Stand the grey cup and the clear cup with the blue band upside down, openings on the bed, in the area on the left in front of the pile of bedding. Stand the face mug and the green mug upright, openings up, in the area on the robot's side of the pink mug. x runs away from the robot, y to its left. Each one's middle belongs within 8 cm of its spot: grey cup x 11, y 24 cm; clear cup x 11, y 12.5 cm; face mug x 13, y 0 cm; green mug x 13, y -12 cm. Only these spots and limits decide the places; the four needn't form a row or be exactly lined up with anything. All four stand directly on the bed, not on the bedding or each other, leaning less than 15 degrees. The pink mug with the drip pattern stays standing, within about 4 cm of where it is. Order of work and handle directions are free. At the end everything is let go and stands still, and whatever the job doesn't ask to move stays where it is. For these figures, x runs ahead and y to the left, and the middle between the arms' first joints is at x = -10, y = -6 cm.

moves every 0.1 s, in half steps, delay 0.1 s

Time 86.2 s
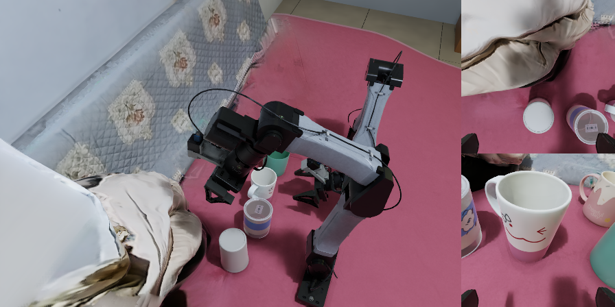C547 R554741439409538518517493598091 L495681390457588518538500593092

R494468485481506510500
R494472485484504509500
R494476487488502507500
R494476487488502507500
R495478489490502507500
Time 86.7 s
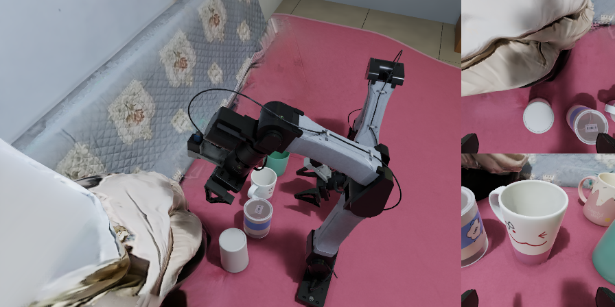C547 R554739439409536518519499598091 L495681390457588518538500593092

R496484491493502505500
R498492494
hold
hold
hold
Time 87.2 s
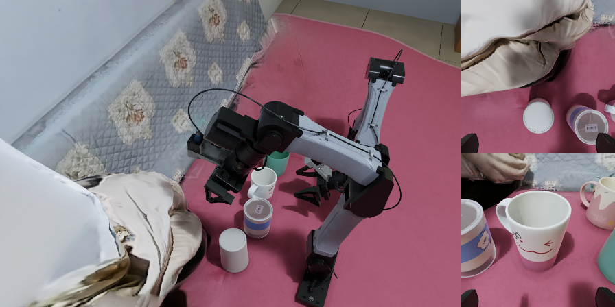C547 R554736437408534518520504598091 L495681390457588518538500593092

hold
hold
hold
hold
hold
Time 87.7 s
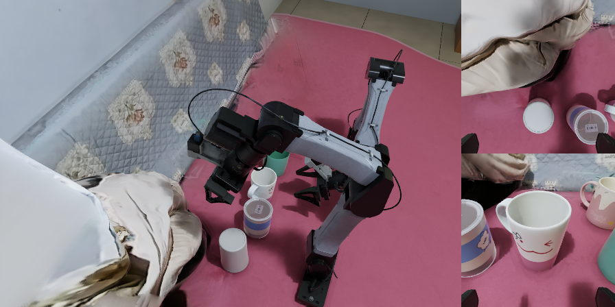C547 R553736437408534518520504598091 L495681390457588518538500593092

hold
hold
hold
hold
hold
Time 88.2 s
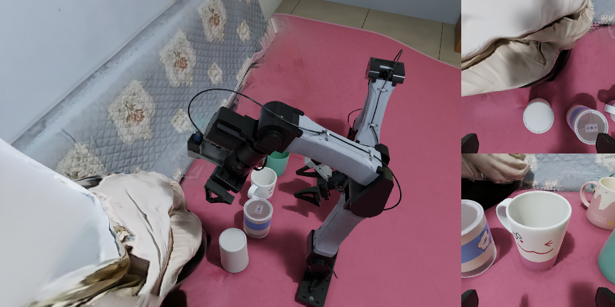C547 R553736437408534518520504598091 L495681390457588518538500593092

done
